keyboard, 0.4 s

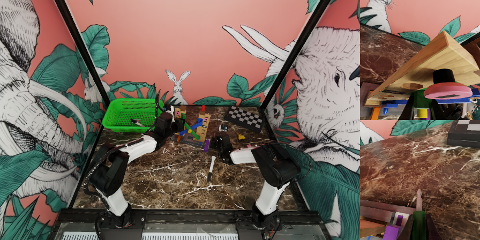R 226 824 543, -3 56 83, 98 19 -10, 15. L 17 683 560, 54 39 75, 75 -62 -21, 20. Camera 879, 1 77 64, 100 -1 0

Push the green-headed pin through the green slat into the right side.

R> a19 r7 s48 i4 e6 j2 x15 L> x20
